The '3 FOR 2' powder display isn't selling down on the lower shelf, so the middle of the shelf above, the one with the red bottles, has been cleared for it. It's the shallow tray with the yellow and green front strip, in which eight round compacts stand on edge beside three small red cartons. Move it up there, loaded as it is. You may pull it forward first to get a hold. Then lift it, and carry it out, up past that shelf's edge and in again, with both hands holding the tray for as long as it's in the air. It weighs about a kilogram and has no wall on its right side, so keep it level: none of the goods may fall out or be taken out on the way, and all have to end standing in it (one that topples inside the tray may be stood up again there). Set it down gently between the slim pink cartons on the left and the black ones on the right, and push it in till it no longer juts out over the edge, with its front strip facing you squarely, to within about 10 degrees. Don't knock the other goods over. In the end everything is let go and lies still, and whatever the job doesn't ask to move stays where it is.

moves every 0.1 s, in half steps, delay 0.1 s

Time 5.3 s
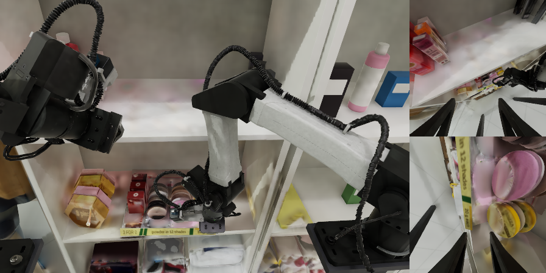C537 R509681386494592538492462592035 L456585364516565574593516466068

R527560478487504489500 L496640496482538531500
R521548483489504491494 L492638506486544527495
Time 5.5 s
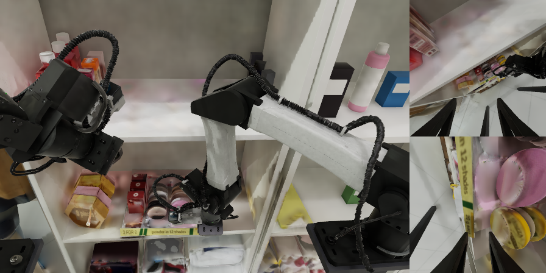C537 R510686385496593536491464593033 L455598362514573567588523458065

R511534491492502493495 L495632514489548523500
R510522493494502494493 L500622526495554518500
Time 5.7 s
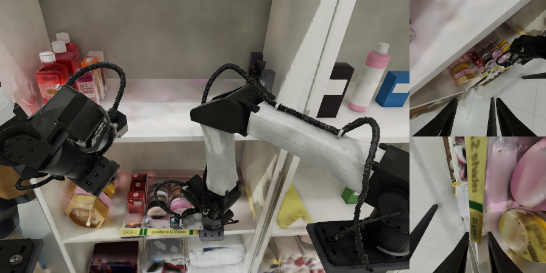C537 R511689384497594535490465593029 L451612360511580559581527448062

R510516493494502494500 L504618532499558516500
R513512489494502494492 L509616540505560516495
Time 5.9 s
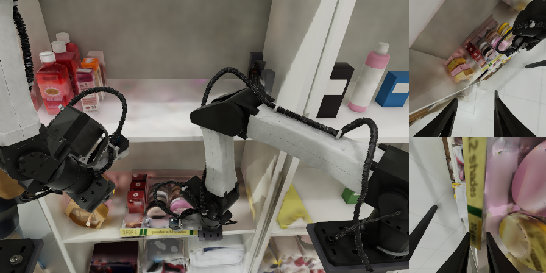C537 R510690385496594535491465593025 L448625359511585552573528438062

R515508489494502494494 L515614551509560517495
R513506489494502494490 L519608547511558517495
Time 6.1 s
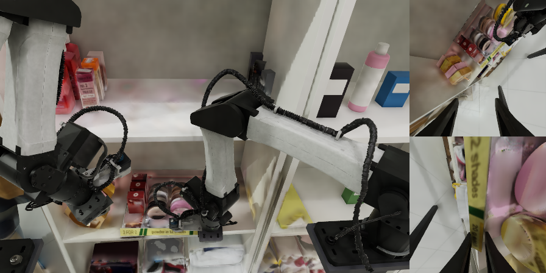C537 R510691385496594534490466593019 L448635362513586549564531429058

R513504491496502494491 L516602535509552519500
R514502493496502494492 L513588519507542520500
